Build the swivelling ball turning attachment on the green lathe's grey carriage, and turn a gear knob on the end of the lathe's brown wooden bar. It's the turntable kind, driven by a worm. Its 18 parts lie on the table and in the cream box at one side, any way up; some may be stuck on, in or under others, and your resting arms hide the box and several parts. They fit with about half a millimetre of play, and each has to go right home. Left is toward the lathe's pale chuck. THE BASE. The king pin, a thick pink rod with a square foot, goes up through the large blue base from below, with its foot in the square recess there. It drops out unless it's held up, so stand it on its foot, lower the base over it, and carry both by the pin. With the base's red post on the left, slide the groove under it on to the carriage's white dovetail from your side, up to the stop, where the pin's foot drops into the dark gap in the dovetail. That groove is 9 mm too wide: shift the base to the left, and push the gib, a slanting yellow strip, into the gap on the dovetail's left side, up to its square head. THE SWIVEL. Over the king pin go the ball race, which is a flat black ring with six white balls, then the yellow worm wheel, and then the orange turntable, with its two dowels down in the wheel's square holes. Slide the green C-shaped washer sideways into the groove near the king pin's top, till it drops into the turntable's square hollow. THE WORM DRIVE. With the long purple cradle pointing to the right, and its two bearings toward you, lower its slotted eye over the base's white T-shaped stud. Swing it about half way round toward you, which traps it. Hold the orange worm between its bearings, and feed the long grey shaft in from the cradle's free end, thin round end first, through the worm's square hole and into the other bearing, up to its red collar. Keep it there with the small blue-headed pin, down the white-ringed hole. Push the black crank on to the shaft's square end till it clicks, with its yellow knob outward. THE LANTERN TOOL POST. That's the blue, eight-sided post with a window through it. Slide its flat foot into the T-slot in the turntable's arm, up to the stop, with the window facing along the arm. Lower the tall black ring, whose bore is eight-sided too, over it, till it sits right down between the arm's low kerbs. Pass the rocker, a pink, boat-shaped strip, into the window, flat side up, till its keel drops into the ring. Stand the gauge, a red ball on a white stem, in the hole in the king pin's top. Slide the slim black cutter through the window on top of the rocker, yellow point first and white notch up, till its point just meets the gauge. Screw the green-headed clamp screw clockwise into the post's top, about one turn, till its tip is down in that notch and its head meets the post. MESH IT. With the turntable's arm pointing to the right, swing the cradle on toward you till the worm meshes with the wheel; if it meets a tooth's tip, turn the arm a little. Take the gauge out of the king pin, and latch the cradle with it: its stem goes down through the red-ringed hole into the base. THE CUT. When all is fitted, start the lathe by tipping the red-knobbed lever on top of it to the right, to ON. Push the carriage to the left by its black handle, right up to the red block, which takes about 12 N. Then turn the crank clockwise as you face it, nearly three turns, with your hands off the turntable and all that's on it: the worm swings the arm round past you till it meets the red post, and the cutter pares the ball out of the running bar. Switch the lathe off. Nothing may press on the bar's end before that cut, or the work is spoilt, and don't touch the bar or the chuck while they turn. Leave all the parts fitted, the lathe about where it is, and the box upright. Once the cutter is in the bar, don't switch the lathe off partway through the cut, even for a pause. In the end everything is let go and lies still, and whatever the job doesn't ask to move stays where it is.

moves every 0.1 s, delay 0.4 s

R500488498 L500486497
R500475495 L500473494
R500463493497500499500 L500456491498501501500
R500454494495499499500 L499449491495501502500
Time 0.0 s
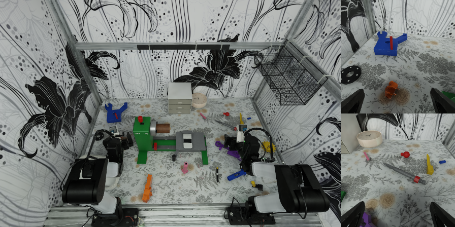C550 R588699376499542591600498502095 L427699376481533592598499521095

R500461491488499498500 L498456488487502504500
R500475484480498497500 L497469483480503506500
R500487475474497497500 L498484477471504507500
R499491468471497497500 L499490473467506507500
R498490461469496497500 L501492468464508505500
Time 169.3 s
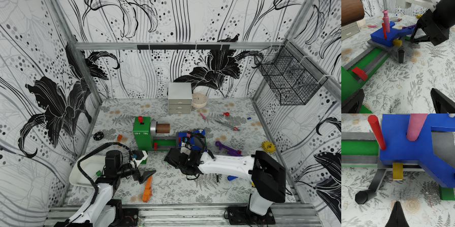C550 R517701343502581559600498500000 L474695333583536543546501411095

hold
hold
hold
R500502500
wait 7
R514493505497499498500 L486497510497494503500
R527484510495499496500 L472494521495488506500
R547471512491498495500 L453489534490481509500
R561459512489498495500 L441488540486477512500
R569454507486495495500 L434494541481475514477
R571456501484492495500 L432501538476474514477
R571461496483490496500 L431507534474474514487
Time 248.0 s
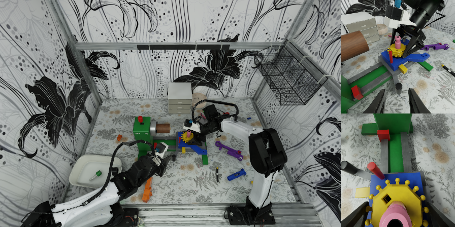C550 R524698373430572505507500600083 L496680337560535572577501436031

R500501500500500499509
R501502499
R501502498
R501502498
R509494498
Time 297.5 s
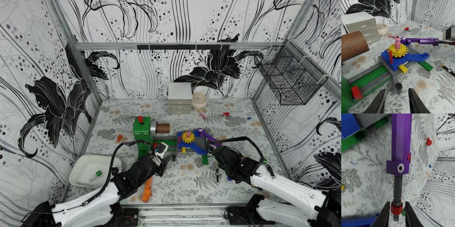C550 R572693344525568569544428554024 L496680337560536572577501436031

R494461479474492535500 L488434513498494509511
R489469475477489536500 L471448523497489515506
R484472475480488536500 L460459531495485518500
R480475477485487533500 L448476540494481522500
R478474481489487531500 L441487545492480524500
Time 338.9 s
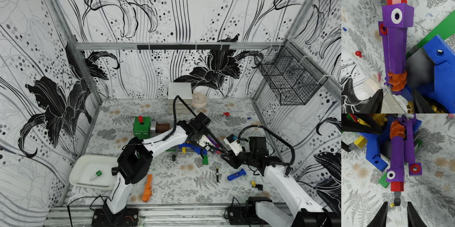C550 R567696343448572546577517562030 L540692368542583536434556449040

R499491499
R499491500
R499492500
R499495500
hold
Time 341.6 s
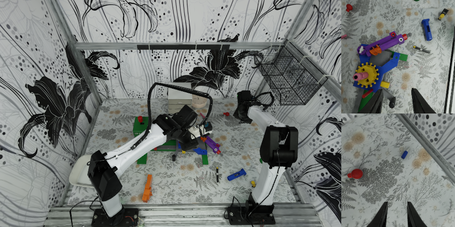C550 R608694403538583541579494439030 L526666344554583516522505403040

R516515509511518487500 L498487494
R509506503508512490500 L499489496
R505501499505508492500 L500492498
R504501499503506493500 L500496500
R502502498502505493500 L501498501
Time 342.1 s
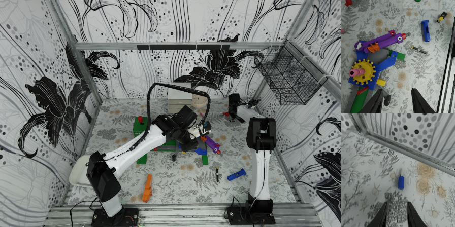C550 R621712420568567530544496410030 L525665342554583515528500404040

R502503498501504493500 L501498501
R501506497500503494500 L501498501
R500507497499502496500 L501499502
R500505497499501497500
R501503497
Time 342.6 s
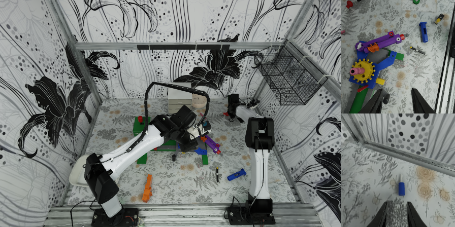C550 R623711421572562530538500407030 L525663341554582515527500404040

R501502497
R501503497
R500502498
hold
hold
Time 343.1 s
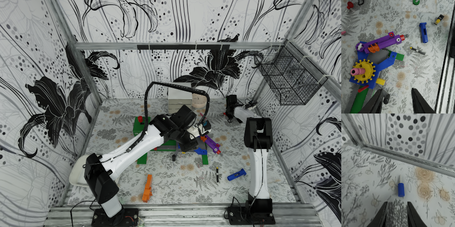C550 R623712421576558529536499407030 L525663341555582516527500404040

hold
R506504501499498501500
R510508501499497501500
R513510502500496501500
R514509504500496502500
R512503505502497502500
R510500508502497502500
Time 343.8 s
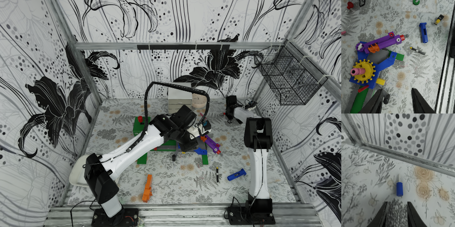C550 R623713420576558528536498407030 L525663341555582516527500404040

R508502507502498502500
R508503507501498502500
R510505506
R511507506
R509507506
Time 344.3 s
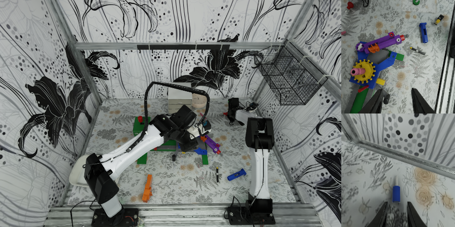C550 R627717420576558529539497408030 L525663341555582516527500404040

R506505506
R503502506501499503500
R503499507502499502500
R503499507502499502500
R503500506502499502500
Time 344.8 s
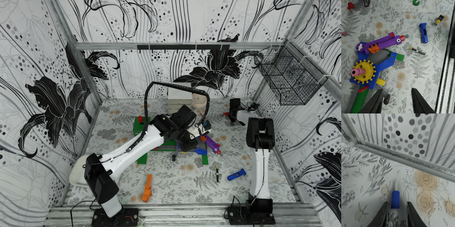C550 R629718420576558530539496408030 L525663341555582516527500404040

R503500505
R503501503
R501501502
hold
hold
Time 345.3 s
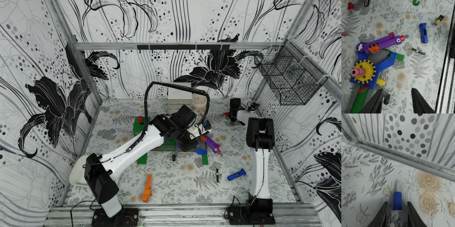C550 R629719421575559531540497408030 L525663341555582516527500404040

hold
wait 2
R499499500500500500471
R499499500500500500471
R499499500500500500489
R499499500500500500490
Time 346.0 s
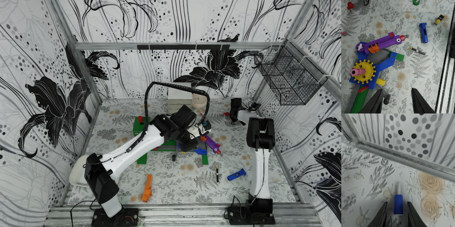C550 R630719422574560531540498408030 L525663341555582516527500404040

R500499500500500500490
R500499500500500500490
R500495499
R500490499
R500475500
R500460500
R500462499
R500469498
R499475496
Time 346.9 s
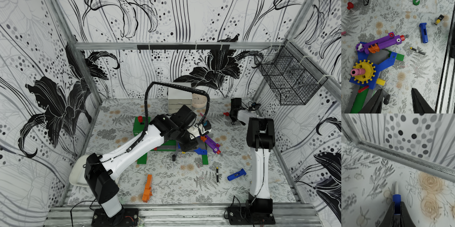C550 R630719422574560531540498408011 L525663341555582516527500404040

R499477498
R500476499
R501476500503500500490
R500477501504500500490
R500483501
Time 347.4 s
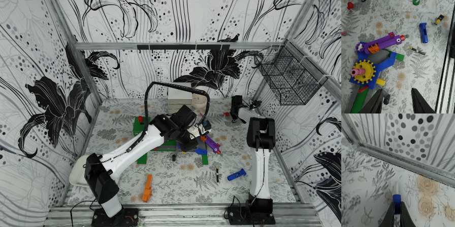C550 R630715422574561530540496408011 L525663341555582516527500404040

R500493500
R500503499
R499507499
R499508499
R500507499
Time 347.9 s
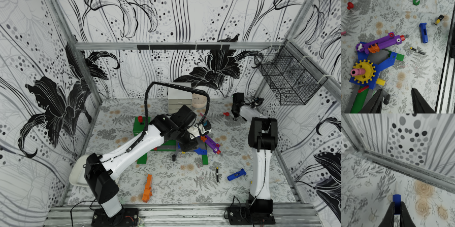C550 R630708422574559532540499408011 L525663341555582516527500404040

R500507498
R500507498
R500507499
R500506499
R500505499
R500505499
R500504500
R500503501
R500502501
R500502501
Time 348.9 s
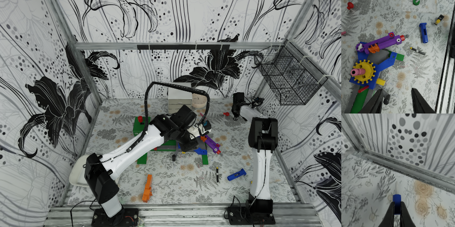C550 R630708422574560532540499408011 L525663341555582516527500404040

R500502501
R500502501
R486496492499497508490
R472489483499494517490
R454480465497493528490
R441462454499493535490
R431451448500495538490
R426455442498496540490
R426469435493498540490
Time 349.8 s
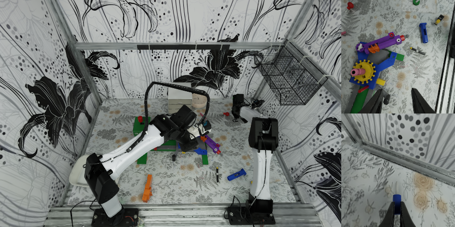C550 R628711420570564531542499409011 L525663341555582516527500404040

R426482428488499540490
R427486424485501540491
R427482422483503540491
R427476423482505539491
R427473423480506539491
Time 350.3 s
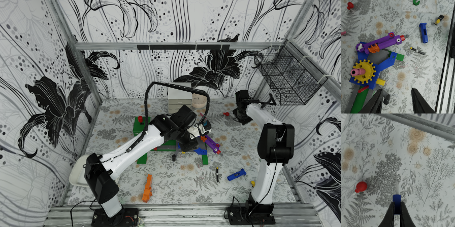C550 R604697401531589533544518412011 L525663341555582516527500404040

R432472425479507536491
R438472427477507533491
R449472436479507528491
R457473443480507524491
R467477453483506518491
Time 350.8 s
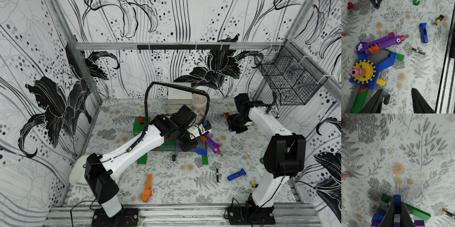C550 R579690377488598516532519407011 L525663341555582516527500404040

R474480460486505514491
R480483465488504511491
R483485468489503510491
R487491473491502508491
R489497476493502507491
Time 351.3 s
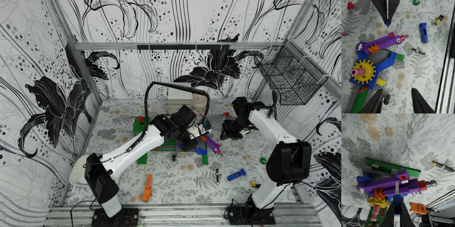C550 R563683361461592499521508403011 L525663341555582516527500404040

R492497480495501505491
R493494484497501504491
R494489489499500503491
R495489489
R495489489
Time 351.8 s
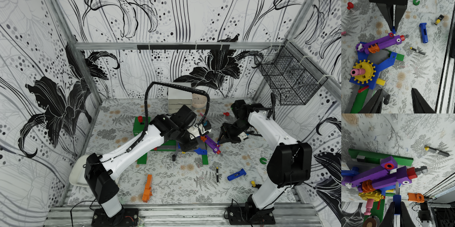C550 R560683355454588492517500401011 L525663341555582516527500404040

R495489489
R496491489
R498494491
R500498494
R500501497
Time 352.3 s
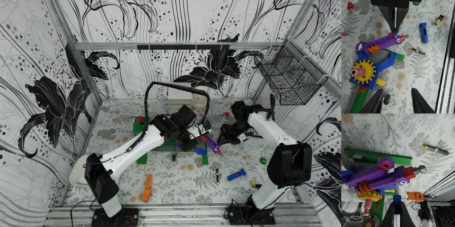C550 R559683354452588492517500401011 L525663341555582516527500404040

R500502499
hold
hold
hold
hold
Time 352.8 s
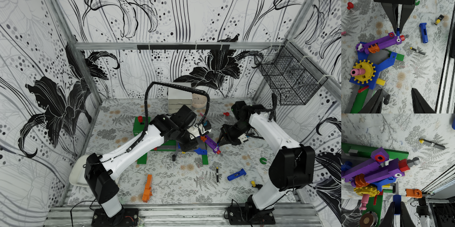C550 R558681352451587491517499401011 L525663341555582516527500404040

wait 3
R500504500501500499491
R499507500501500498491
R499508501501500497491
R500507503502500496491
R502504505503500497491
R503503504503500497491
R503501504503500498491
R503501504502500498491
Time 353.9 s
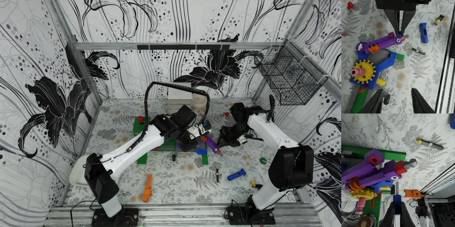C550 R557683351452587489517497402011 L525663341555582516527500404040

R503500504502500498491
R503500503502500498491
R502500503
R502500503
R501499502
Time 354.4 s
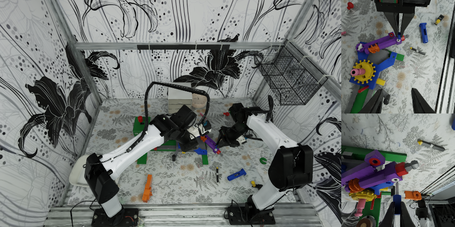C550 R557684351452587489518497402011 L525663341555582516527500404040

hold
hold
hold
hold
hold
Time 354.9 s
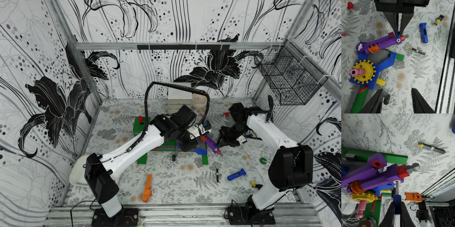C550 R557684351454588490518498402011 L525663341555582516527500404040

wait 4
R500500501
R500502501
R500503501
R500505501
R500507500
R500508499
R500510499
R500512499
R500513500
R500513500
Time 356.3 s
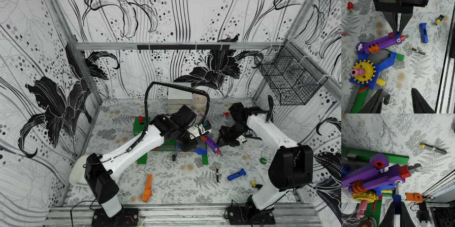C550 R557684352454588491518499402011 L525663341555582516527500404040

R500513501
R500513501
R500513501
R500514501
R500512500
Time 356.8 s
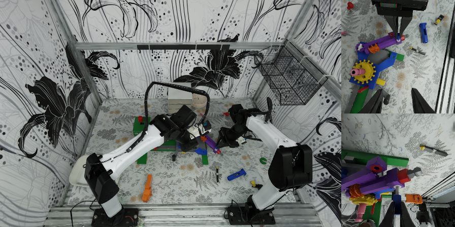C550 R557687352454588491518499402011 L525663341555582516527500404040

R500510500
R500508500
R500507500
R500507500
R500507500
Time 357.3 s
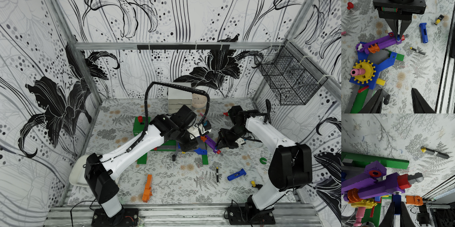C550 R557689352454588491518499402011 L525663341555582516527500404040

R500507500
R500506500
R500504500
R500503500
R500503500
R500503500499500500514
R500503500499500500511
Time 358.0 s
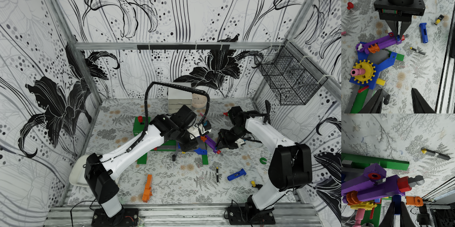C550 R557690352454588491518499402011 L525663341555582516527500404040

R500503500500500500509
R501499497
R501496497
R500495498
R504489498
R507482499
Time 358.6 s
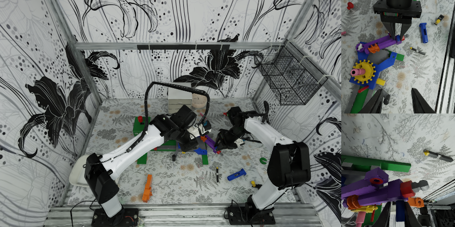C550 R557692352454588491518499402022 L525663341555582516527500404040

R510476500
R512470502
R510477501
R506484498
R503490496
R503491498
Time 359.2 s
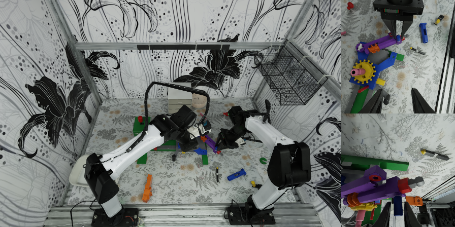C550 R558689352454588490517498402022 L525663341555582516527500404040

R502491499
R502491500
R502492501
R502494501
R501498501
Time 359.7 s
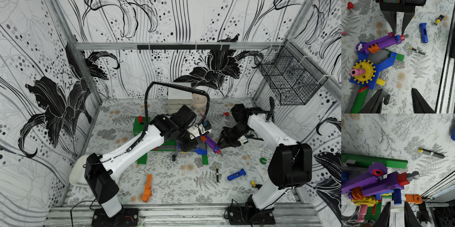C550 R560686352454588490517497402022 L525663341555582516527500404040

hold
hold
hold
R505496500506492498500 L488509496496493503500
R510491500513485496500 L477519494492486505500
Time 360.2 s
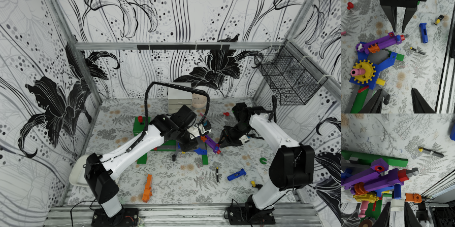C550 R561684352454588491518500402022 L525663341555582516527500404040

R517484499522473492500 L458532488487477510500
R523478498528465489500 L446535485486469512500
R526475497531459486500 L437534484486464513500
R528476497531455483500 L433535484486461514500
R528478497530453480500 L431538483486459515500
R528479497529451478500 L431540481486459516500
R528479497527450475500 L432540479487460517500
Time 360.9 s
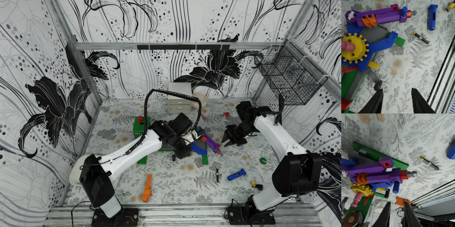C550 R565679351460592500542518411022 L515675337543589513545491411040

R528478498525450474500 L433538478488460517500
R526478498523452473500 L440532478490464515500
R524479499520455473500 L445528478492467514500
R521482499517461474500 L454520481494473512500
R519484500514466476500 L460516483495477511500
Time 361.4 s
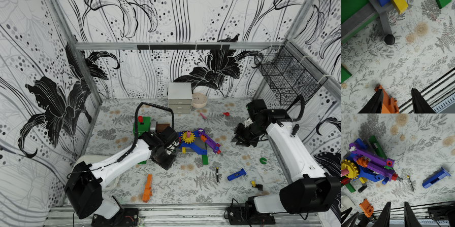C550 R574670348474595515582530452022 L494690330522597509579488440040

R513490503509477483500 L472508489497484509500
R508495505506486490500 L480503492499490507500
R504498507503493495500 L486499495500494505500
R502499507503496497500 L487499495500496505500
R501499507502498498500 L487499495500497505500
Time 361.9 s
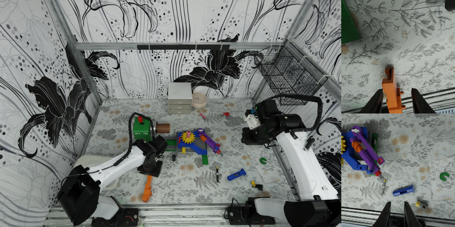C550 R583662344491595530599506509022 L477702322505600501597495476040

R501499507 L487499495500498505500
R500499507 L489499495500499504500
R500499506 L492500497500499503500
R500500506 L495500498
R499500505 L498501499
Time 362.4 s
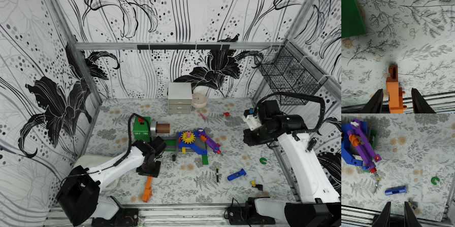C550 R584661344494595531598500519022 L476703322503600501598497481040

R499501504
hold
hold
hold
hold
